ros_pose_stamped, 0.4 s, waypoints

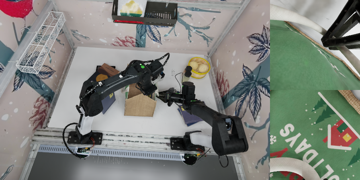R 264 -117 121, 32 88 -36, -67 -6 -74, 17. L 256 -56 169, 9 -25 -96, -79 -61 8, 8. Camera -147 23 889, 49 0 -87, 5 -100 3
right_pose: {position: {x: 0.2639, y: -0.1174, z: 0.1209}, orientation: {x: -0.724, y: 0.394, z: 0.086, w: 0.560}}
right_gripper: {position: 0.0165}
left_pose: {position: {x: 0.2558, y: -0.0565, z: 0.1686}, orientation: {x: 0.893, y: -0.430, z: 0.096, w: 0.092}}
left_gripper: {position: 0.0078}

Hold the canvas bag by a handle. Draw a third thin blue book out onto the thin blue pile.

right_pose: {position: {x: 0.2639, y: -0.1174, z: 0.1209}, orientation: {x: -0.725, y: 0.393, z: 0.085, w: 0.560}}
right_gripper: {position: 0.0137}
left_pose: {position: {x: 0.2699, y: -0.0367, z: 0.2092}, orientation: {x: 0.922, y: -0.352, z: 0.114, w: 0.110}}
left_gripper: {position: 0.0000}
